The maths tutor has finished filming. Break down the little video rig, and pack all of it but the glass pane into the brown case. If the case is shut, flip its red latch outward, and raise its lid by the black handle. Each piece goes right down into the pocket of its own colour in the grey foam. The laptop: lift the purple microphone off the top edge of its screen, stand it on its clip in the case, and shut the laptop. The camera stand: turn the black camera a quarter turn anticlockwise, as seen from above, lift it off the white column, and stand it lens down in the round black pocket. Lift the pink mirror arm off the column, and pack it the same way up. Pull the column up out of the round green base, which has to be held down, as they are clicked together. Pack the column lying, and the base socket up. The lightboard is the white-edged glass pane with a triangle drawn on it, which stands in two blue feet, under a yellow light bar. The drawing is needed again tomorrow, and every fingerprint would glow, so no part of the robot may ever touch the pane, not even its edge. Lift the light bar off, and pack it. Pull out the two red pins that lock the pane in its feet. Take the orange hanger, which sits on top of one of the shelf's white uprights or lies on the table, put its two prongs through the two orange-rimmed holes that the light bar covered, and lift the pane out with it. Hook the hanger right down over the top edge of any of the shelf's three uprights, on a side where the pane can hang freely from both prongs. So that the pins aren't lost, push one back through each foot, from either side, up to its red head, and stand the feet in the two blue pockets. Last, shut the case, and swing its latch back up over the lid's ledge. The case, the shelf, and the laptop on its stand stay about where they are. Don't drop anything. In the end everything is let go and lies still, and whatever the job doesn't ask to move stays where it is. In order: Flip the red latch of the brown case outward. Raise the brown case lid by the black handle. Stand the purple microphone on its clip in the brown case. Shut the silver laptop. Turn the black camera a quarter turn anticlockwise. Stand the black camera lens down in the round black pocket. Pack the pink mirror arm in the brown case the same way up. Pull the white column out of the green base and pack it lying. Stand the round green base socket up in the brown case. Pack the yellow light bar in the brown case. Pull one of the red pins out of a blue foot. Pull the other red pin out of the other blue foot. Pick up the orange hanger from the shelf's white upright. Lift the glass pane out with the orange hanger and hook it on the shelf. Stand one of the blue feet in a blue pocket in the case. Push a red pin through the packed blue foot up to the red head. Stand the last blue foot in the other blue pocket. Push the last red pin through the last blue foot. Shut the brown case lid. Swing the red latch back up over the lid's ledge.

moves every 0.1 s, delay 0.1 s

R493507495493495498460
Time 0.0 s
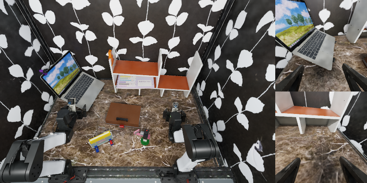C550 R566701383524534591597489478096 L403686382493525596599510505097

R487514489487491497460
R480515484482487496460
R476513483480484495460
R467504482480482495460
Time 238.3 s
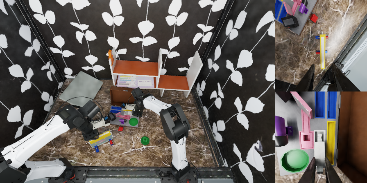C550 R495712381469593520512483598022 L445681328518598509547499412044

R488498505501498511490
R491499505501498512490
R492500504502498513490
R494501503502499510490
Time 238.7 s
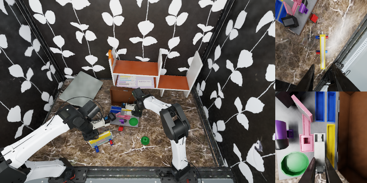C550 R494713381463591519513485598022 L445681328518598509547499412044

R495502502501499508490
R497503501500499506490
R498503501500499505490
R498504501500499503490
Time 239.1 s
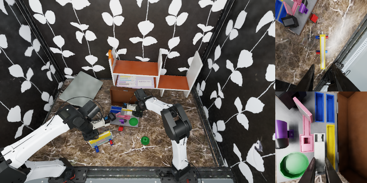C550 R494713381457588519514485598022 L445681328518598509547499412044

R499505501
R501505501
R503506500
R502506500
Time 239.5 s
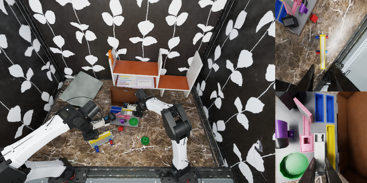C550 R494713381456588519514486598022 L445681328518598509547499412044

R502505500
R502505500
R502505500
R502505500
R502505500
R502505500
R502505500
R502504500500500499514
R502503500500500499511
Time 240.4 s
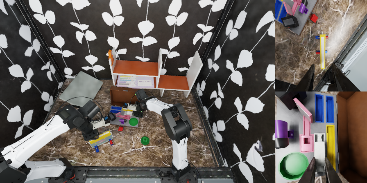C550 R494713381455587519514486598022 L445681328518598509547499412044

R502503500501500499509
hold
hold
hold
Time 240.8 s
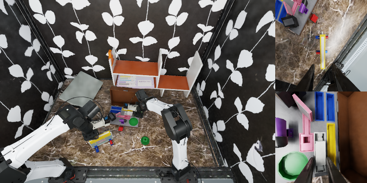C550 R494714381456588520515486598032 L445681328518598509547499412044

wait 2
R503493497498501499500
R507486494495503499500
R510470495496510500522
R512455498498516501522
R511456494499522502514
R508462494500525503500
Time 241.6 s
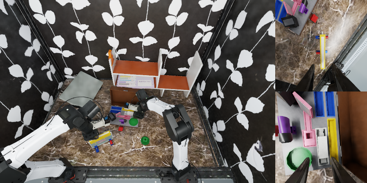C550 R497711379460590519523490597053 L445681328518598509547499412044

R507475487498526502500
R507485483496527502500
R509486481496528501500
R510483482497529502500
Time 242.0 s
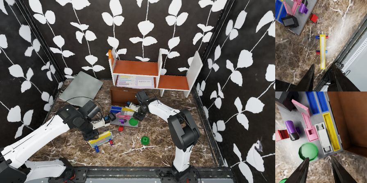C550 R500707373467592523546494589054 L445681328518598509547499412044

R510480482499529503500
R510480481499529503500
R510482479499529502500
R510483478498530502500
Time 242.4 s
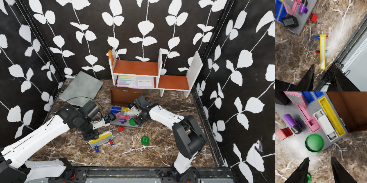C550 R503706364476593526567497574054 L445681328518598509547499412044

R511484477498530502500
R513485476498530502500
R513486476498530502500
R513486476498530502500
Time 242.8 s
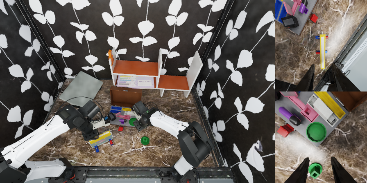C550 R506705354484595527584499554054 L445681328518598509547499412044

R512488476498530502500
R512489476499530502500
R511490477499530502500
R511490479498530502500
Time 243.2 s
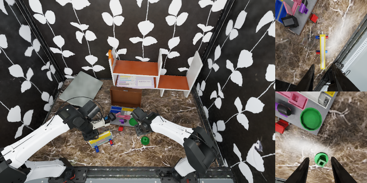C550 R510705344492596525595500530054 L445681328518598509547499412044

R510491482498529502500
R510493484499527502500
R508493489500522502500
R506493491500520502500
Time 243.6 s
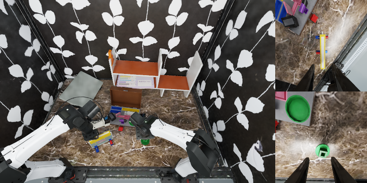C550 R512706337499598522600500506054 L445681328518598509547499412044

R504493495501518502500
R504493495501516502500
R504494496501514501500
R503495496500512501500
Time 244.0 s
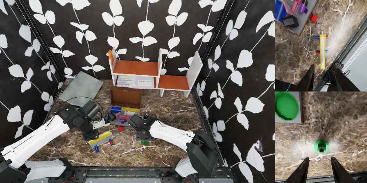C550 R513706334502598520599500489054 L445681328518598509547499412044

R503496497500511500500
R502497497500510500500
R502497498500507500500
R501497500501504500500
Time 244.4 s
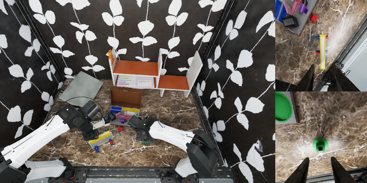C550 R514707333504598518598500480054 L445681328518598509547499412044

R501496502
R501496502
R501496502
R501496502
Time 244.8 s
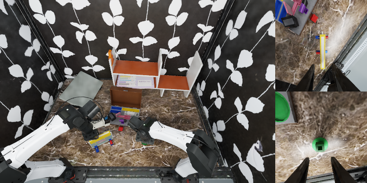C550 R514707332504598518597500477054 L445681328518598509547499412044

R501496503
R500496503
R499496503
R499496502
R498496502
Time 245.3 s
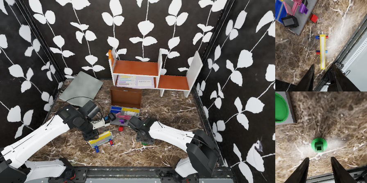C550 R515707332505598518597499477054 L445681328518598509547499412044

R498496502
R498496502
R497496502
R498497502
R498498502
hold
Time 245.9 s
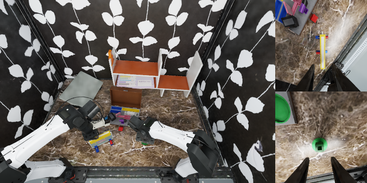C550 R514706333505598519597500477054 L445681328518598509547499412044

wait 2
R500509503500498500500
R500516505500496500500
R501519504500495499500
R504524502499495498500
R505525501498496497500
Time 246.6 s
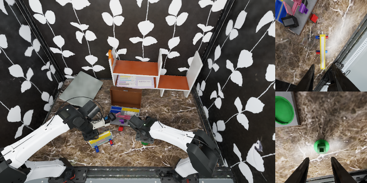C550 R513707334503598521598502479054 L445681328518598509547499412044

R504524501498497497500
R504522501498497498500
R504521500498497498500
R505518499498498498500
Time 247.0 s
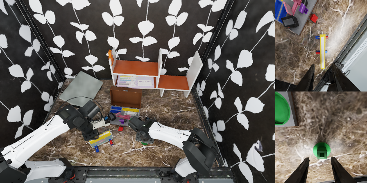C550 R513711335503598521598502480054 L445681328518598509547499412044

R504518499498498497500
R505519498498498497500
R506519498497498497500
R507516497497498497500
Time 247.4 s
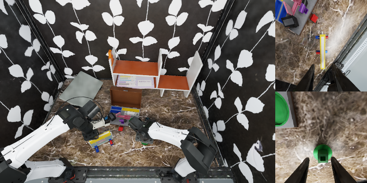C550 R513713336502598522598502481054 L445681328518598509547499412044

R506513497497499497500
R505512496497498497500
R506512495497498497500
R506512495497498497500
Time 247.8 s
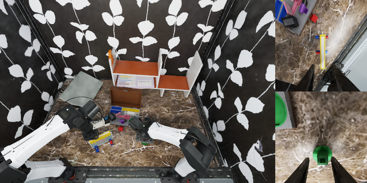C550 R513714336502598521598502481054 L445681328518598509547499412044

R505510495498499498500
R503506497
R501502499
hold
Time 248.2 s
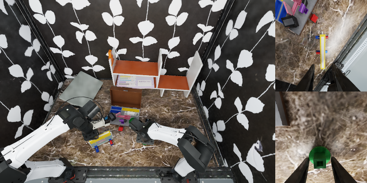C550 R515717335504598520598499482054 L445681328518598509547499412044

hold
hold
hold
R500500499499500500460
R500500500499500500460
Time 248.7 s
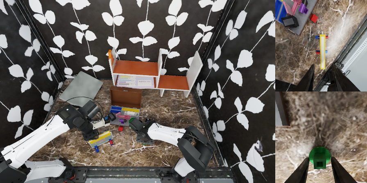C550 R515717335504598520598499482048 L445681328518598509547499412044

R500500500499500500460
R500500499499500500475
R500500499499500500475
R500500499499500500475
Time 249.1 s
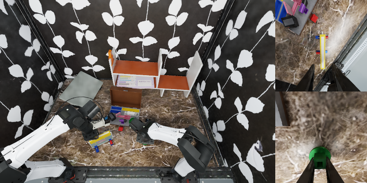C550 R515717335504598520598499482026 L445681328518598509547499412044

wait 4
R499489499497493499490
R498479498495486498490
R495476503494479498490
R491477509494475499490
R490480514494473500490
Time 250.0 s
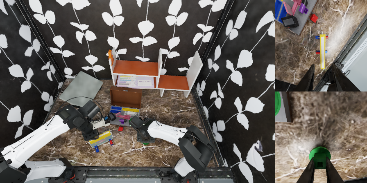C550 R515714335505599516600496494026 L445681328518598509547499412044

R490484514493472500490
R487485516493471500490
R485485518493471500490
R480485525494473501490
